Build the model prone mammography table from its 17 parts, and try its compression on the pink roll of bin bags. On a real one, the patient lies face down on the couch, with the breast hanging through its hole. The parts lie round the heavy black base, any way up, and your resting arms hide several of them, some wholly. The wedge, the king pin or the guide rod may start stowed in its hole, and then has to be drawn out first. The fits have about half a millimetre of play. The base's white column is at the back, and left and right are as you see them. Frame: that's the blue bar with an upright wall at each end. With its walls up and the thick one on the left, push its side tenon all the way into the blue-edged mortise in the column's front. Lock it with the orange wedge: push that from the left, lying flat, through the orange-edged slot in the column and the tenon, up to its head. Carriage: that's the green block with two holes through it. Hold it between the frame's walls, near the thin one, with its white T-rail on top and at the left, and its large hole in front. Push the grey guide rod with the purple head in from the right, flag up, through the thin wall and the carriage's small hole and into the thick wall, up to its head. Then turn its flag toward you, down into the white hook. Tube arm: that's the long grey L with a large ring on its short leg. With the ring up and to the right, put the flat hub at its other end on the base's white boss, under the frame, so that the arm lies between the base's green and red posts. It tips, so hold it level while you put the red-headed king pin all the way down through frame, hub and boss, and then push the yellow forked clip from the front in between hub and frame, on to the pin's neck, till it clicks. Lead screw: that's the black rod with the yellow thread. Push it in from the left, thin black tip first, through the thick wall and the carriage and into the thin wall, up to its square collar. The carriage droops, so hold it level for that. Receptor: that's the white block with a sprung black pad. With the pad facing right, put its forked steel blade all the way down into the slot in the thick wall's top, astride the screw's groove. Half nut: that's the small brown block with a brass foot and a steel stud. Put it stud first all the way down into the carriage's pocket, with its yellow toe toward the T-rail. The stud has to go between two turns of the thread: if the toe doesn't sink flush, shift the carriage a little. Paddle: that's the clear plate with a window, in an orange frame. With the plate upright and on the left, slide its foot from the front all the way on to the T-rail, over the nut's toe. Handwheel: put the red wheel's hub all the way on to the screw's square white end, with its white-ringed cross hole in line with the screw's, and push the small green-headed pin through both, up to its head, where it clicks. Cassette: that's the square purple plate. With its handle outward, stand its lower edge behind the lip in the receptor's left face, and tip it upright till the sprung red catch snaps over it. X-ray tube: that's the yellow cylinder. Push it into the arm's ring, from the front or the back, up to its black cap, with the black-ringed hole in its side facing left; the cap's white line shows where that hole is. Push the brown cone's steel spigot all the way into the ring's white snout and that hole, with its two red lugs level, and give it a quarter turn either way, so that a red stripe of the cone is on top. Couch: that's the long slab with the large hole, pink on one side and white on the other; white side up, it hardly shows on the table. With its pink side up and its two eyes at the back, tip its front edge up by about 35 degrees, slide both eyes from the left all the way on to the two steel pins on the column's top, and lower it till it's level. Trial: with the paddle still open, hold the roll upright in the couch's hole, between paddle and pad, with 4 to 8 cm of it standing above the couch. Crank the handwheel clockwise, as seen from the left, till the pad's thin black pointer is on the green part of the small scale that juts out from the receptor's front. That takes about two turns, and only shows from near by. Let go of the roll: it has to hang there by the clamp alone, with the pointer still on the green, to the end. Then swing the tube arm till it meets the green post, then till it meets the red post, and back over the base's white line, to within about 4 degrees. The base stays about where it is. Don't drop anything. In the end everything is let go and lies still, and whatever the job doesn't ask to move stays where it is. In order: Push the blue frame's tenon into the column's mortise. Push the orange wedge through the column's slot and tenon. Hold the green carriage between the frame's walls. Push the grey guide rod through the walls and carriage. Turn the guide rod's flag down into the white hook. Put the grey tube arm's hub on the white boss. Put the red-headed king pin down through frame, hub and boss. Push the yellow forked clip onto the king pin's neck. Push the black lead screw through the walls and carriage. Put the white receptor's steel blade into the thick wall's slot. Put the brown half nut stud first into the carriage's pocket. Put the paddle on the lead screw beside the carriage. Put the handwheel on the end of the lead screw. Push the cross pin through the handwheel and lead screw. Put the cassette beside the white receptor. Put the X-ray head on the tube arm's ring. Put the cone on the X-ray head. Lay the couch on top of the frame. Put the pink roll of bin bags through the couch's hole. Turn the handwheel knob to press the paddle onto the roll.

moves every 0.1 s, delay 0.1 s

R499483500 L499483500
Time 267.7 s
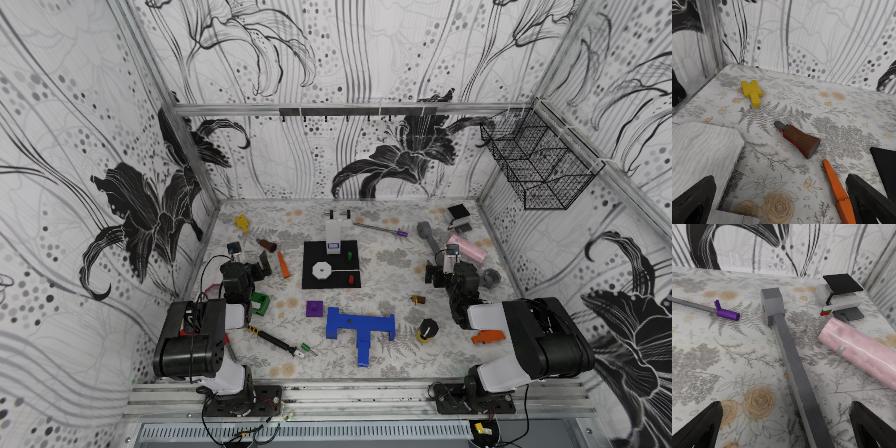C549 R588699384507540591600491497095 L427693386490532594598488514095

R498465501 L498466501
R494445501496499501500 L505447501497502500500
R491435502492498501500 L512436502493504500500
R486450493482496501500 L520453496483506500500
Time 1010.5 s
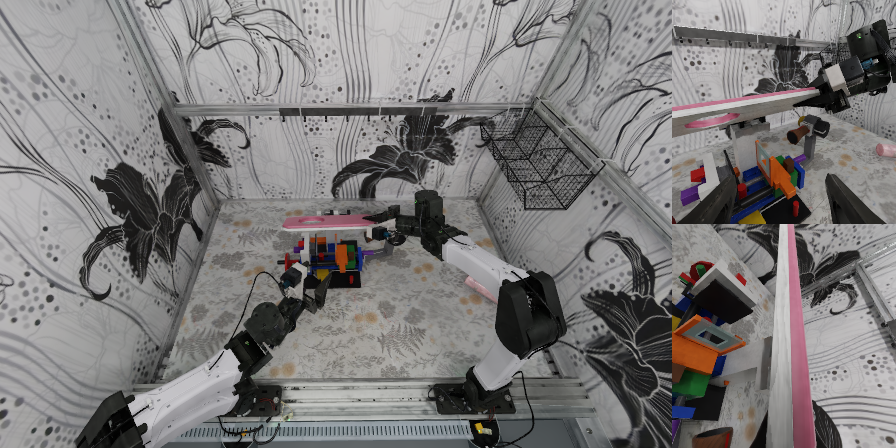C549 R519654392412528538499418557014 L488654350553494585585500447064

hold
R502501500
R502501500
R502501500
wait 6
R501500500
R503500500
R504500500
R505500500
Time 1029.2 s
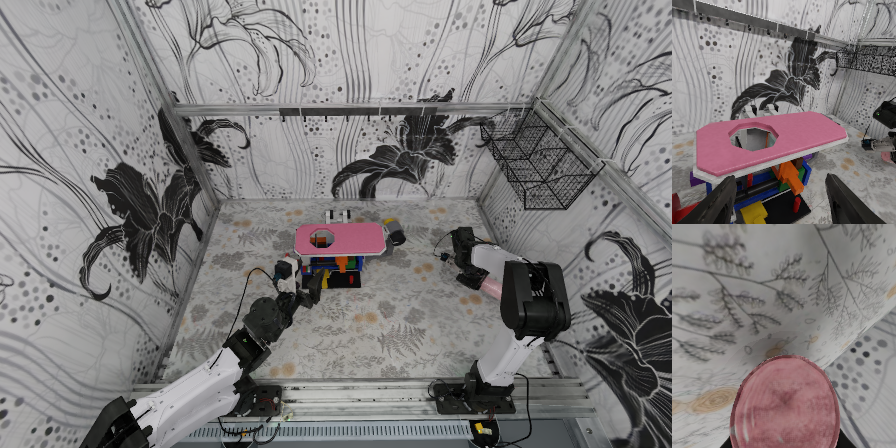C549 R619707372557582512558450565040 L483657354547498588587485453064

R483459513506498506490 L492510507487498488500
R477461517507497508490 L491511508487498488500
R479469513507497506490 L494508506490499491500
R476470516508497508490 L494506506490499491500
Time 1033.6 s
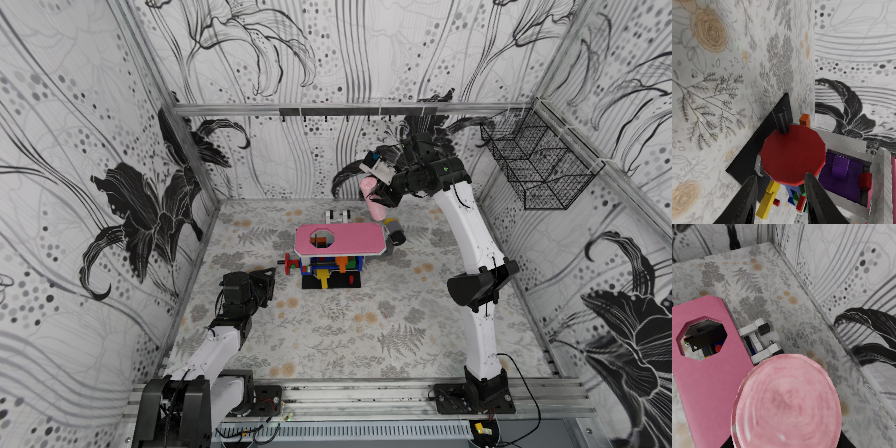C549 R522636403438567542548489587040 L450691368528547583515412545033

R453478483501495515490 L494505513496496487500
R461477485502496513490 L496501511498497490500
R461465482506498516490 L502500516500499492500
R462457481508500518490 L508500522502500495500
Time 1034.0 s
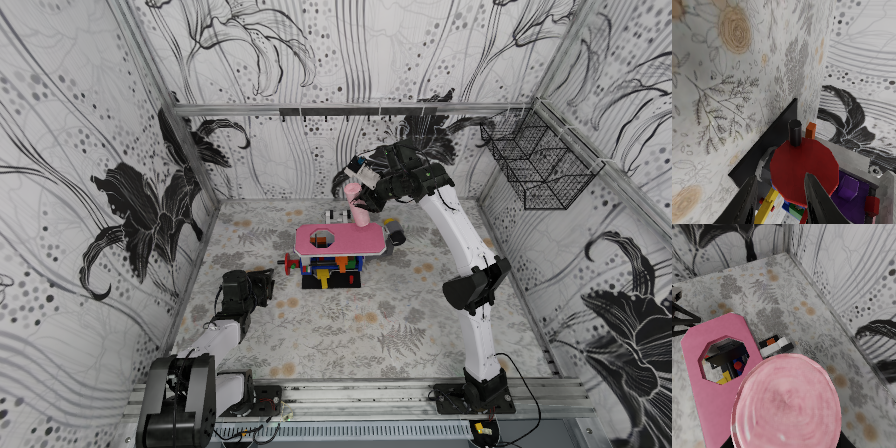C549 R511639400433564537545497589040 L448696370529550581504414551033

R456458477508501519490 L510504528502501496500
R463457484509501517490 L508500522503500497500
R466467484508502517490 L504492516505500498500
R471476485507503517490 L501487511506499499500
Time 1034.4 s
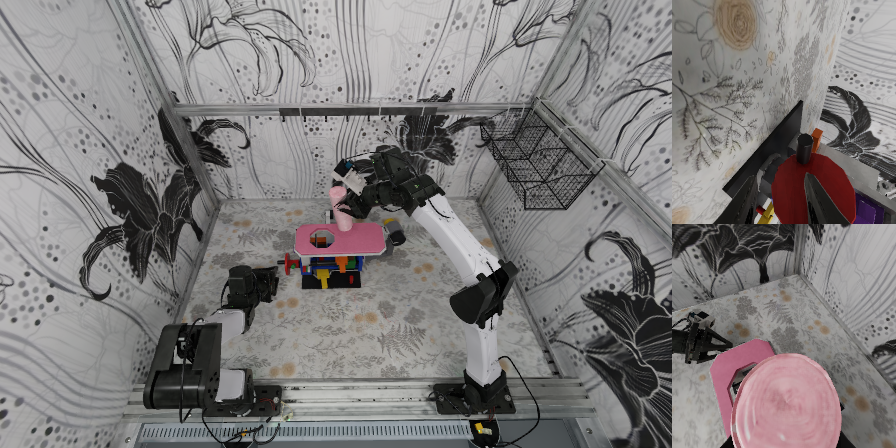C549 R499637394426557537545500589040 L450700375532552580501416554033

R473480482506503517490 L500489509505499499500
R472473483508502517490 L500492507503500500500
R480470490509502516490 L500494505
R489471496509502513490 L500496504
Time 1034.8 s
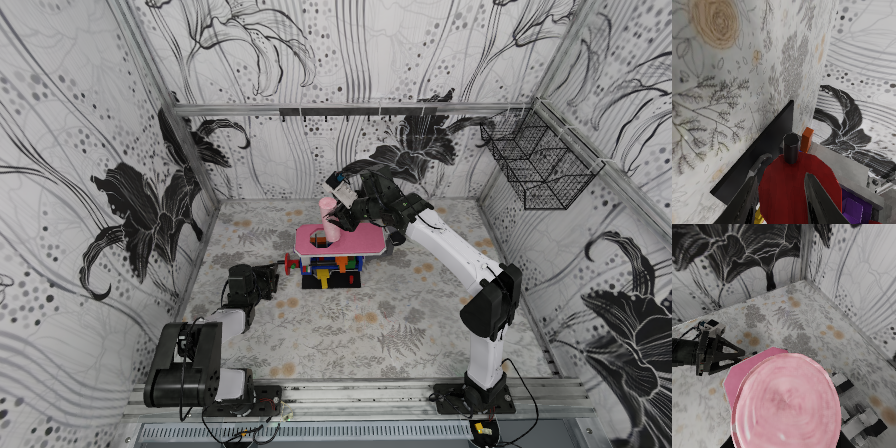C549 R493642389424553537547505588040 L450698376532549581500414551033

R495474499508502511490 L500499502
R496475498508501509490
R496477496507500508490
R496476495507500508490
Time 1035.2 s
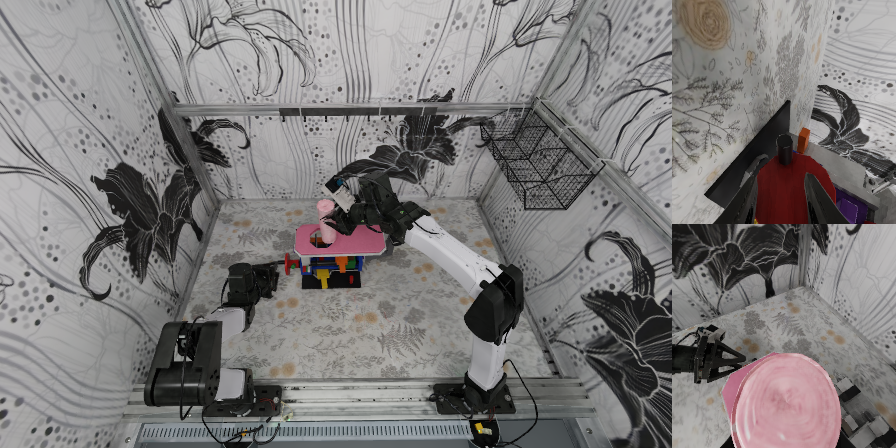C549 R491645389422548540548505587040 L450697377532548582500414550033

R496477495507500507490
R496479494506500507490
R496480495505500506490
R496479495505500506490
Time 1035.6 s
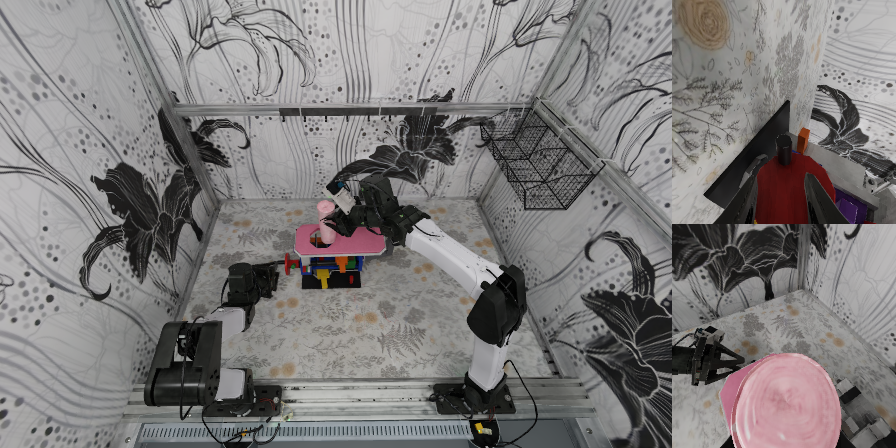C549 R491645389421546541548505587040 L450697377532548582500413550033

R496479495504499505490
R497479495504499505490
R497479494504499505490
R497479494504499505490
